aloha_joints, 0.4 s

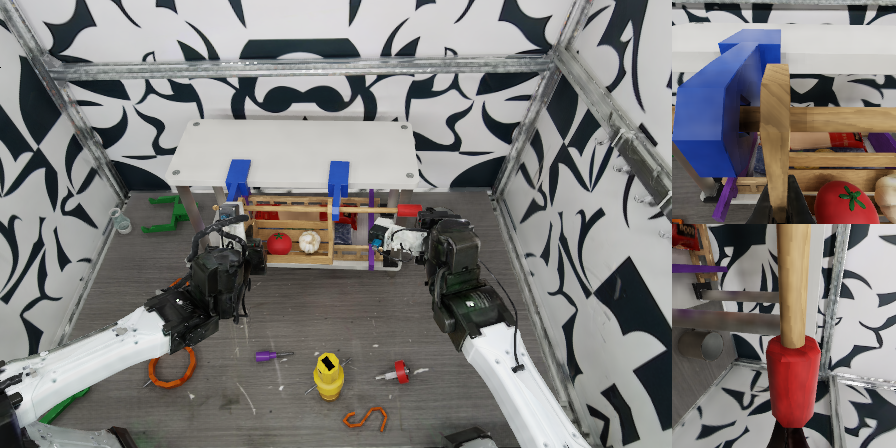R joints 15 61 58 -11 18 -85, 369 -255 336, 97 -5 -24, 24 -2 97, 0. L joints -46 80 56 8 -41 -11, 374 92 281, 98 -5 -22, -4 -100 1, 8. Camera -110 -83 889, 63 0 -77, -1 -100 -1
[-0.800, 1.389, 0.982, 0.134, -0.712, -0.185, 0.09, 0.261, 1.067, 1.006, -0.192, 0.313, -1.483, 0.00]

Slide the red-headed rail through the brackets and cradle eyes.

[-0.799, 1.389, 0.982, 0.134, -0.711, -0.185, 0.00, 0.256, 1.066, 1.013, -0.206, 0.293, -1.479, 0.00]
